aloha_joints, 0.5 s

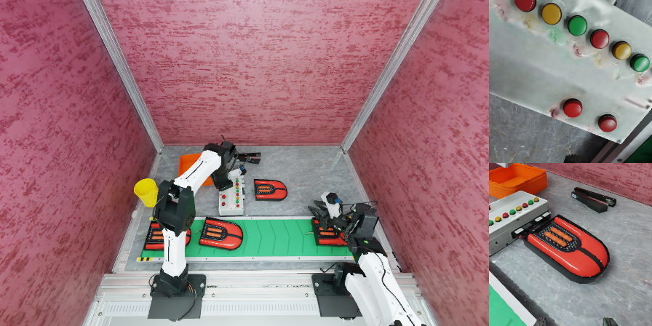R joints -8 38 17 -5 -45 -20, 251 -221 174, 73 60 -32, 64 -77 2, 34. L joints -23 116 104 -77 -1 39, 359 155 129, 1 1 -100, -88 -48 -1, 0. Camera -120 67 892, 64 -1 -77, -1 -100 1
[-0.397, 2.024, 1.808, -1.346, -0.012, 0.672, 0.00, -0.144, 0.661, 0.293, -0.092, -0.784, -0.352, 0.37]

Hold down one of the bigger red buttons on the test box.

[-0.398, 2.027, 1.701, -1.236, -0.010, 0.674, 0.00, -0.144, 0.661, 0.293, -0.092, -0.784, -0.352, 0.37]
